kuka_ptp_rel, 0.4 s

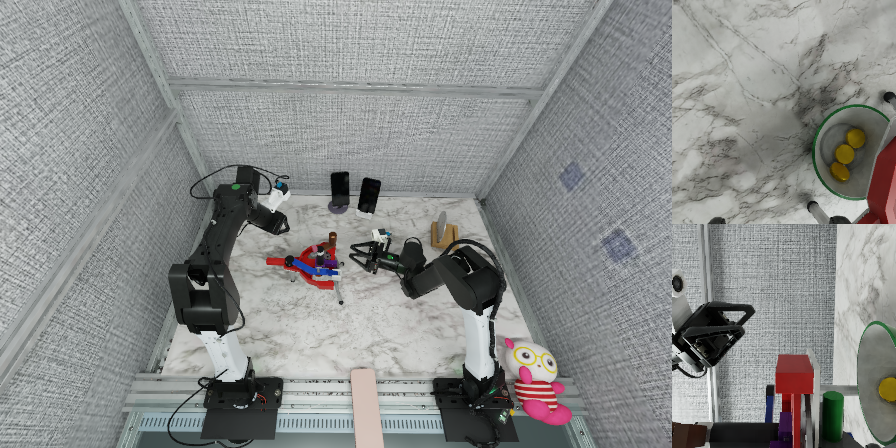R joints 25 125 49 77 -49 91, 380 6 122, 29 96 1, 1 1 -100, 50. L joints 0 107 100 -63 22 25, 426 238 195, 32 -37 -87, -52 -84 16, 46. Camera -100 82 882, 62 -2 -79, 0 -100 2

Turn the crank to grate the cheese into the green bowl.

R: GRIP(50.7)
L: PTP_REL {A1 1.72, A2 2.43, A3 -0.38, A4 1.45, A5 1.10, A6 1.77}
L: GRIP(46.2)
